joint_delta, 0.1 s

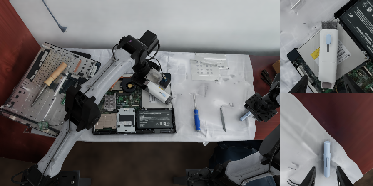R joints -34 100 64 -50 1 20, 262 -491 38, 5 -6 -100, -81 -59 -1, 38. L joints -39 151 152 -82 23 87, 375 -72 81, -12 -39 -91, -80 59 -14, 64. Camera 4 5 852, 39 -4 -92, -1 -100 4

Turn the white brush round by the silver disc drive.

R500500500500500500501 L497493475503515500499
